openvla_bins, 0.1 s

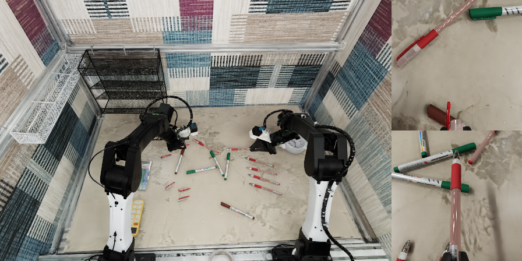R 258 80 969, -76 42 50, 0 -77 64, 8. L -57 69 974, 48 44 76, 27 75 -60, 12. Camera 880, -1 -63 -78

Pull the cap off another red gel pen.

135 129 128 128 132 134 0 123 126 133 128 127 127 0
